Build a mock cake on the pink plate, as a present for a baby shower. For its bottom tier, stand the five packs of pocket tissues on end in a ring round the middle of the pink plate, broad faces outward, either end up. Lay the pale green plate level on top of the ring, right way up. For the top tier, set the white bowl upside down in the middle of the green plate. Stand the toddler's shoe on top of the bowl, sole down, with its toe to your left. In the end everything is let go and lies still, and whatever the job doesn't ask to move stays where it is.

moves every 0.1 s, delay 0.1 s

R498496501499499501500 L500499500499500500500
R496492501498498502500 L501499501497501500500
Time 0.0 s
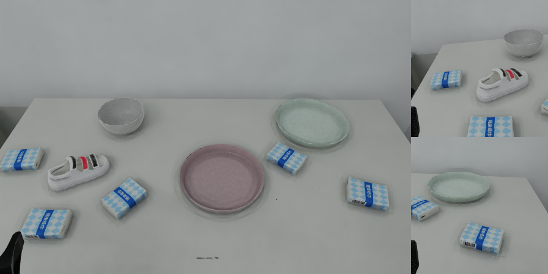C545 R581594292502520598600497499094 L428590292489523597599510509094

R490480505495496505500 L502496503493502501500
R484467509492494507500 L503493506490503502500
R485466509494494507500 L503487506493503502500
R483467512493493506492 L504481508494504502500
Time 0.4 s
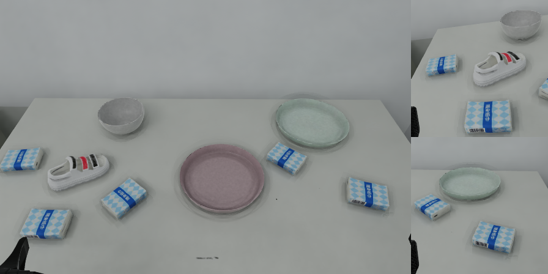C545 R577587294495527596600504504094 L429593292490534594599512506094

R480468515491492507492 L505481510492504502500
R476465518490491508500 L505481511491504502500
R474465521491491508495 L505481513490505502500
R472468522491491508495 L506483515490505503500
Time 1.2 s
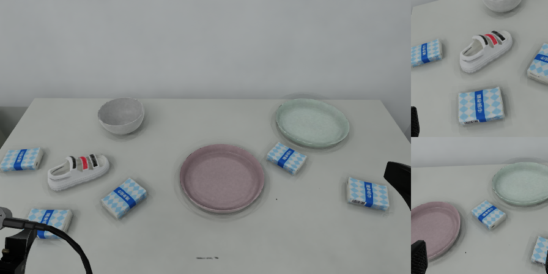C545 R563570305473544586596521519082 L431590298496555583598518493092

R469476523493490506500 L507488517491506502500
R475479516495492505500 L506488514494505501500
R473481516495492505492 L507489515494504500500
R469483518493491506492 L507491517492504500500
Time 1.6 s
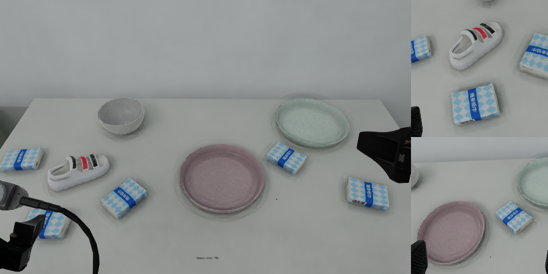C545 R554566313464551578593528525078 L433590301500564577597520484090

R465480520493489507500 L508491519491505501500
R473483514495491505500 L507490515494504501500
R471485512496491505495 L509492515494505501500
R466485513495490506495 L510495517492505501500
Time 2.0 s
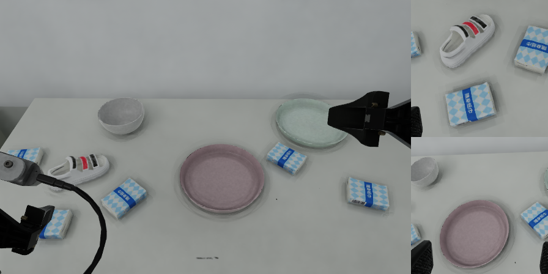C545 R545563320455555570589535530072 L435590306502572570596519478090

R461483516494489507500 L510496520490506501500
R469484510495491506500 L508494515493505501500
R468485508495490506500 L509497515493506501494
R464486508495489507500 L511497516492506500494
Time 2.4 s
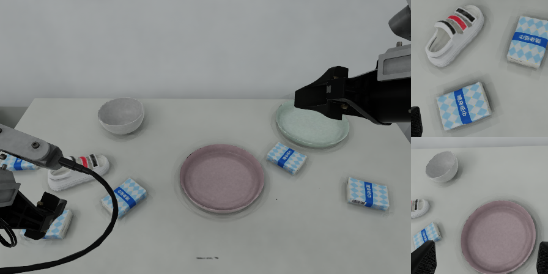C545 R535563327447558562584541534070 L437593311504580560593519469087

R458485510495488508500 L513499518491506500500
R468484504496490507500 L511497514493505500500
R467484502496490507492 L511499513493505500500
R462484502496488507492 L512501514492506500500
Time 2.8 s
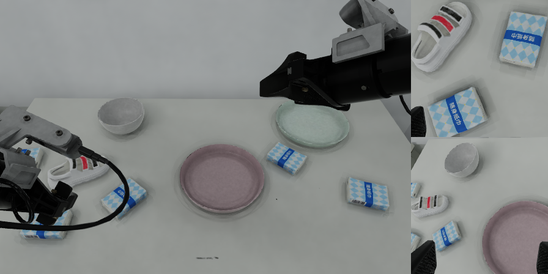C545 R525564333439560552579548537066 L439596315506586551591517462085

R457484504495487508500 L514503516490507500500
R466484498497489507500 L512499512493505499500
R466483495497489508495 L513500511493505499500
R462482495496487509495 L514503511491506500500
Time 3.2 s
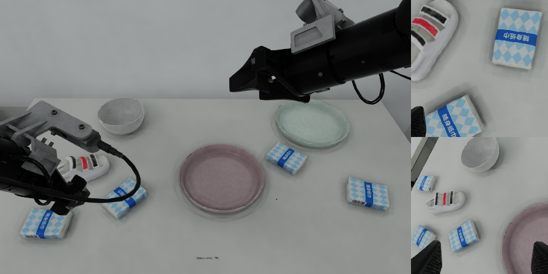C545 R514567339433560543574554540060 L442600320507591542588514455085

R456482496495486510500 L516506513490507500500
R465480491497488508500 L513501509492505499500
R465480488497488508500 L513501507492505499495
R462479487497486509500 L514503508491506499495
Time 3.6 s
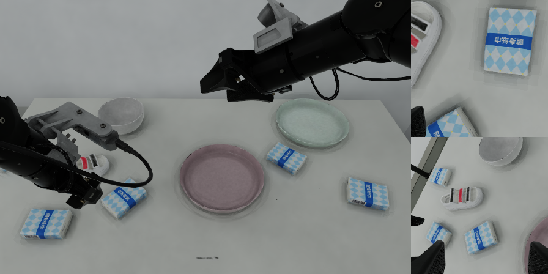C545 R502571343427560532568560542058 L445606325508595531585510448082

R459480488496485511500 L516506508490507499500
R467477485497487510500 L513501505492506499500
R471474482498488509493 L512499503494505498500
R474470480499489509493 L512496501494504498500
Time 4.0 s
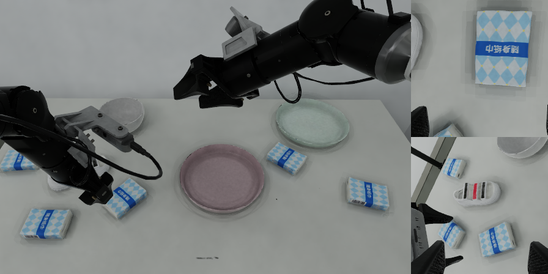C545 R492577346422559522562565544055 L448612328509597522581506441080

R476468479500489509500 L511495500495503498500
R479467478500489509500 L511493499495503498500
R483465478500490509500 L509491499496502498500
R485462478501491509500 L509489498496502498500
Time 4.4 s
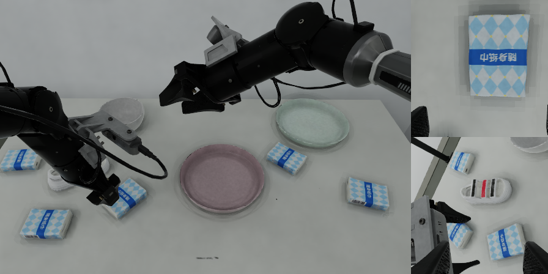C545 R486580346420558516558568544052 L450616330509598517579503438080

R487460478501491509500 L508488497497502498500
R490458478502492508500 L507486496497501498500
R491458477502491508500 L507486496497501498500
R490459476502491508500 L508487496497501498500
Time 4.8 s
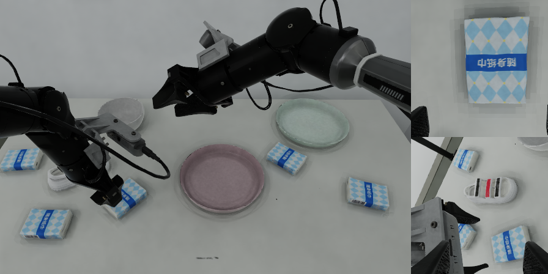C545 R483581347419557514557569544052 L450618330509599515578502437080

R489459476501491509500 L508487496497501498500
R490458476501492509500 L507486496497501498500
R493456476502492508500 L506484496498501498500
R495454477503493508500 L505482495
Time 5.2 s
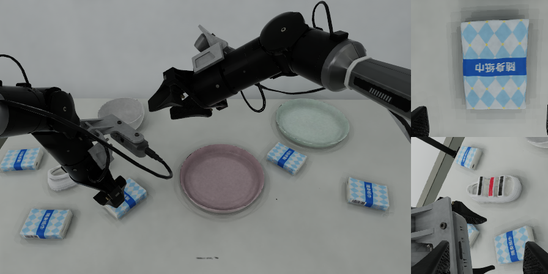C545 R482583346418557512555571544052 L451619331509599513577501436080

R496454477503493508500 L505481494
R497454476503493508500 L506481494
R497454476502493508500 L505481495
R498457479503494506500 L504484495
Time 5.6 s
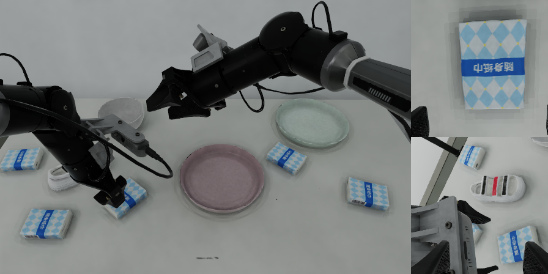C545 R481580345417554510552572545052 L452618330509599512577500436080

R499466484503496505500 L503488496
R500479491502498503500 L502494497
R500492496 L501498498
hold
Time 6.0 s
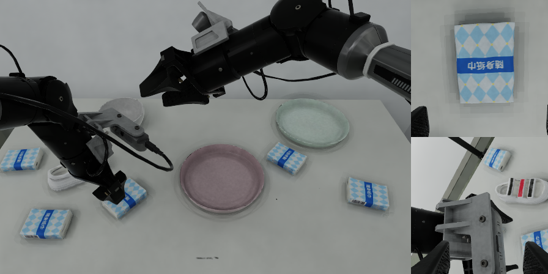C545 R480571341414550508548573549051 L452615330511599512577499436080

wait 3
L500503500
L501506501
L502516503
L503527505
L504538506
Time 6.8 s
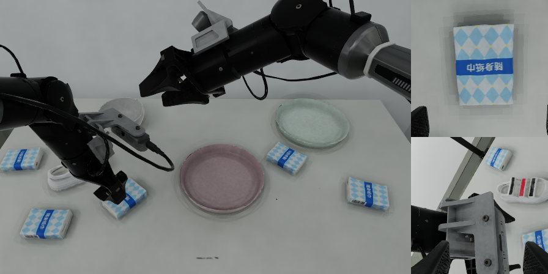C545 R480571341414550508547573549051 L453617331511599512577499436080

L504543505
L504537504
L503531503
L502521502
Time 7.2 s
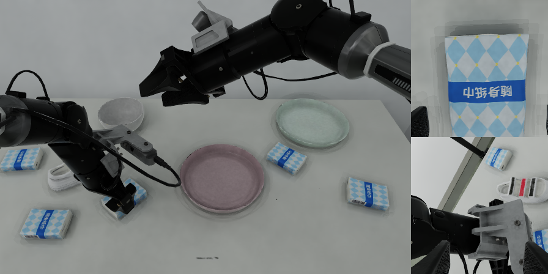C545 R480571341414550508547573549052 L454628332511599511577499437080

L500514501
L499509499
L499507499
L499506498
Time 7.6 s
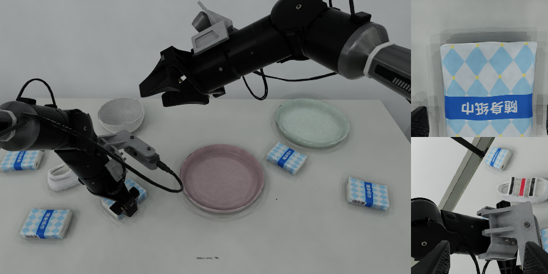C545 R480571341414550508548573549051 L455630332511599512577499437080

L499506498
L499506498500501500460
L499505499500500500460
L499503499500500500463
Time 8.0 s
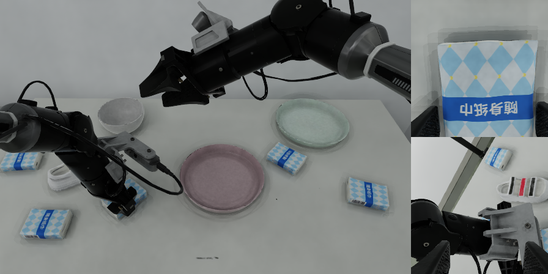C545 R480571341414550508548573549052 L455632332511599512577499436047

L499501500500500500481
L499498499500500500482
L499495499500500500482
L500485500501500499490
L500474500502500498490
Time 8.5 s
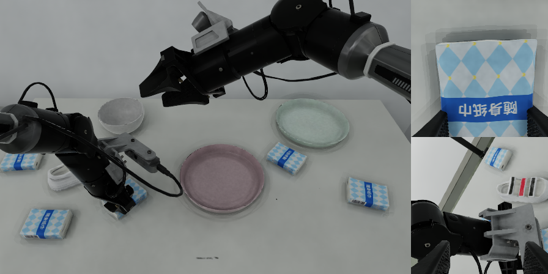C545 R480571341414550508548573549051 L455631332511599512577499436047

L502464501506502495490
L504458502509503492490
L505456504513504488490
L505457503515504487490
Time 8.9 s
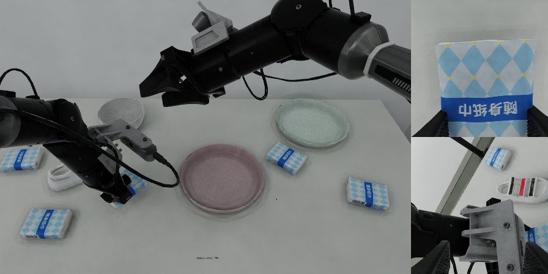C545 R480571341414550508548573549051 L456620333519596520575499434047

L506458504517504486490
L507458506518504485490
L507457508519504485490
L507456509519504484490
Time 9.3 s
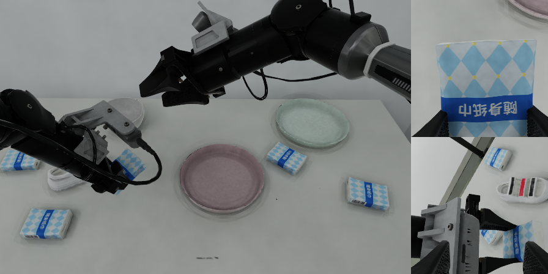C545 R480571341414550508548573549051 L459608333536587535571499429047

L507456508519504484490
L508455507519504484490
L510458505517504484490
L511459504516505484490
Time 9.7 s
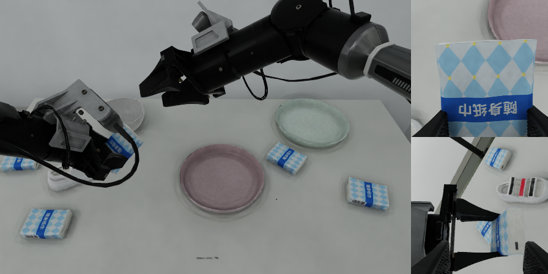C545 R480571341414550508548573549051 L460596336548571551568505427047

L510468502511504487490
L509476501508503490490
L508484500504502492490
L508488499502502493490
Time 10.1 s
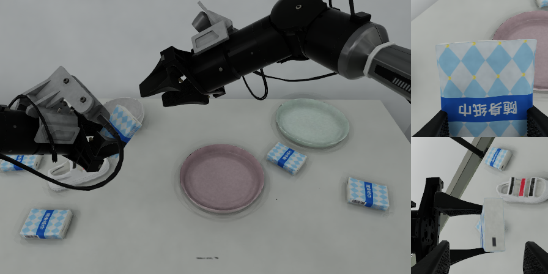C545 R480571341414550508548573549051 L460590338554562557567509426047

L508489499500502494490
L508490498500502494490
L508490498500502494490
L508490498500502494490
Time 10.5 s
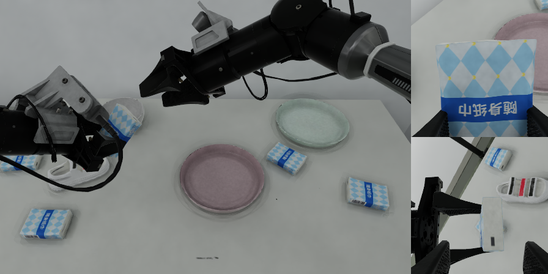C545 R480571341414550508548573549051 L461590337555562556567508426047

L506491499500501495490
L504493501500501496490
L502495502
L501497502
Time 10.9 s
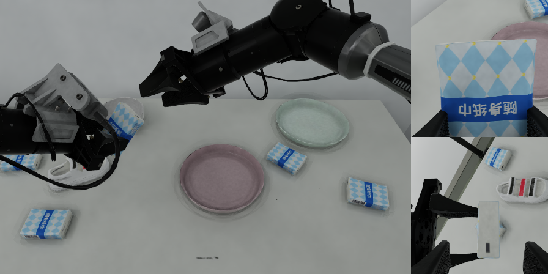C545 R480571341414550508548573549051 L462588337558559555566505425047

hold
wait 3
R498501500
R497502500
R490506500
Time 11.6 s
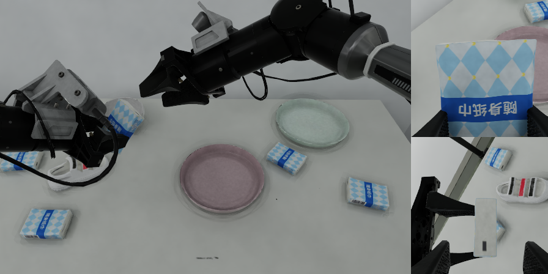C545 R480571341414550508548573549051 L462587337559559556566505425047

R484510501
R478513502
R474513503
R474510503
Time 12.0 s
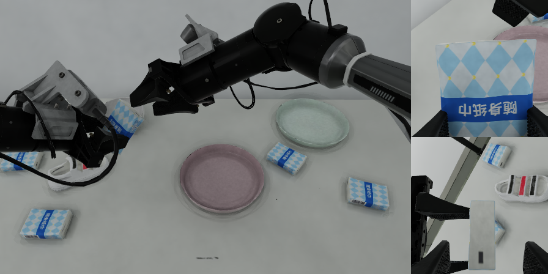C545 R474578341414551507548573548051 L462587337559559555566505425047

R476508503
R481504503
R486500503
R492496503
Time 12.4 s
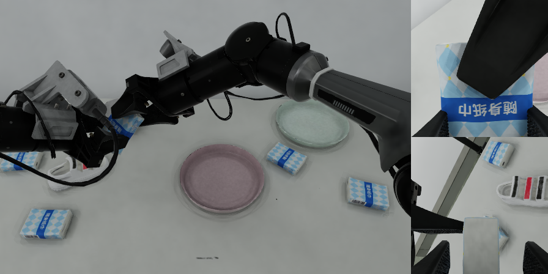C545 R466583341414551507548574547051 L462587337559559555566505425047

R496493503
R499492503
R500492502
R501491502
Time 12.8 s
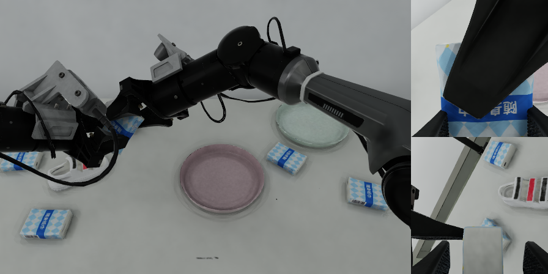C545 R465583341414551507548574547051 L462587337559559555566505425047

R501491502
R501491502503500501460
R501492501502500501460
R501494500502500501463
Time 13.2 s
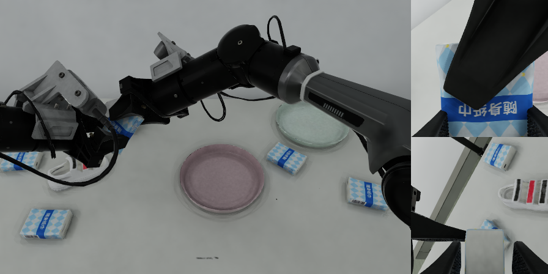C545 R465582341414551507548574548018 L462588337559559555566505425047

R502495501501500501482
R502495501501500501485 L500499500501500500532
R502495501501500501485 L500499500501500500532
R501496500501500501485 L500500499500500501523
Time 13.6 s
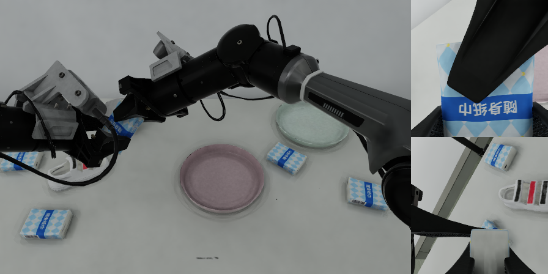C545 R465582341414551507547573549016 L462587338559559556566504425074

R501497500 L499500499500500501505
L498498498
L496496496
R500502500 L490490490
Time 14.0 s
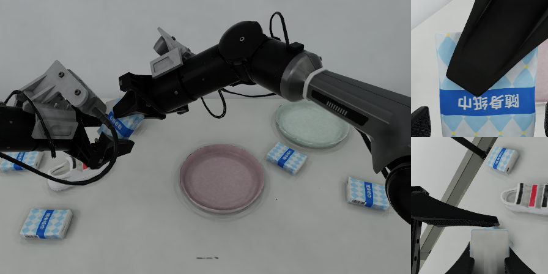C545 R465581341414550508547573549016 L462587337558559556567505426078

L485485485501499500500
R501502501 L483487484498495499500
R502502501500500499490 L483494484495491498500
R503503502501499498490 L484504488492485497500
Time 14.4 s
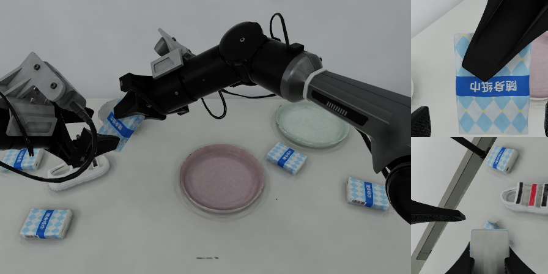C545 R465581342414550508547574549016 L457582334556558559570504429078

R504503502 L485511491490481497500
R508506503503498496490 L484515496490477497500
R512508505505497494490 L483517499490475497500
R515510505507496493490 L483517499490475497500
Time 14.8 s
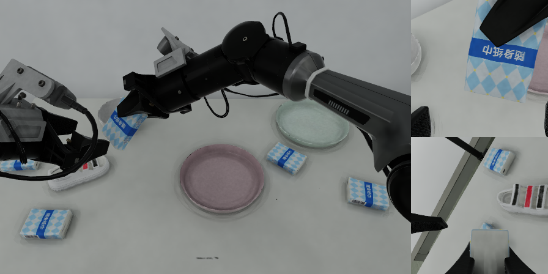C545 R467582343415551509548572550016 L453584331546562563584493446078

R516510505507495493490 L483517499490475497500
R518511506507494492490 L482516499491475498500
R520513506507494492490 L481515500491475498500
R521513507508494491490 L480514501492475499500
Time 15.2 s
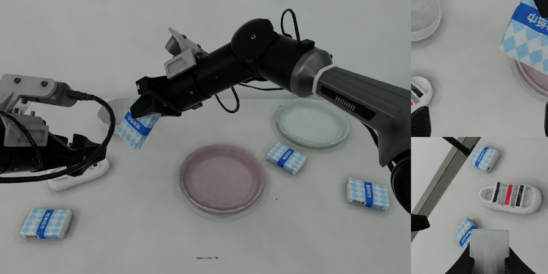C545 R473584346417556509550564558016 L450589328534569564594482470078

R522514507508494491490 L480513501493476499500
R522515507508494490490 L480511503495477500500
R522515506508494490490 L480510504496478501500
R522515506508494491490 L481508505497479501500
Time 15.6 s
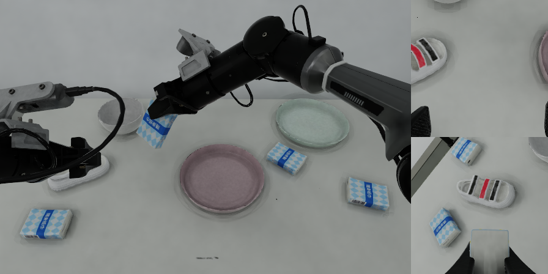C545 R480587350422561511552554566016 L446594326522577560597475497078

R523515506507494491490 L482507507498479501500
R523514507507494491490 L482506508499479501500
R523514507507494490490 L483507509499480501500
R523515507507494490490 L484507510498480501500
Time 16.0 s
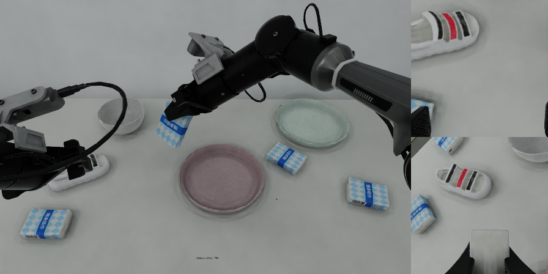C545 R487590353426566513552544573016 L441598324508583556593474525078

R523515506507494490490 L485507510497480501500
R523516507507494490490 L486506510497481501500
R523516507507494490490 L486506510498481501500
R524516507507494490490 L487507510497482500500
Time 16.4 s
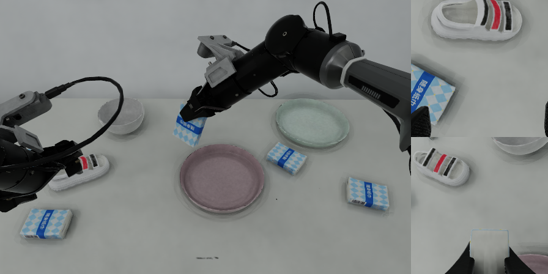C545 R493593356430570515551533579016 L437601322496588547582476553078

R524516507507494490490 L487508509497482500500
R524516507507495490490 L487509509496483500500
R523516507507495490490 L486509508496483501500
R523515508508495490490 L485509507495482501500
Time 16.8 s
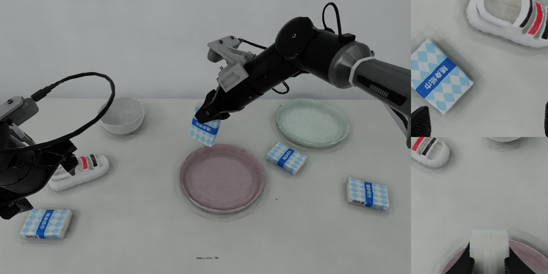C545 R500597359435574517548523584016 L434605322489593536564479574078

R524515510508495490490 L483510506495482501500
R523514510508496491490 L482510506495482501500
R521513509507496492490 L480511505494482502500
R520513509506496492490 L481512504494482501500
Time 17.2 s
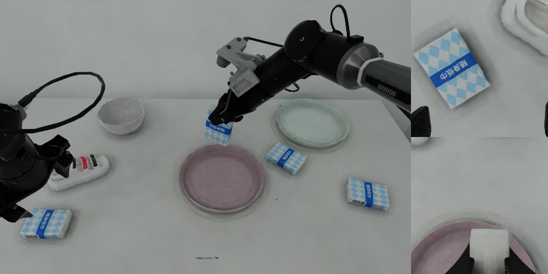C545 R507600362440577520545512588016 L431608321485596523543485589078

R519513508506496492490 L481512503493482501500
R514511505504498493490 L484508504496488502500
R510510503503499494490 L484508503496489503500
R507508502501499496490 L484508503496490503500
